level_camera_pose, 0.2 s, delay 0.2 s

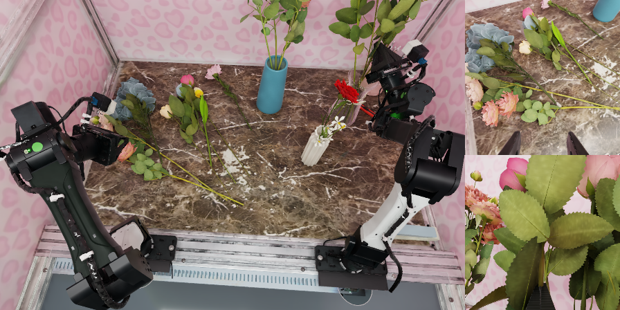R 400 548 616, -35 -39 85, 92 5 39, 0. L -285 592 350, 29 72 64, 92 -1 -40, 42. Camera 871, 0 89 46, 100 0 0
R600637404465461585592505539000 L429648338529572564592499460042

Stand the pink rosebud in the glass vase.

R600643405465463586592505539000
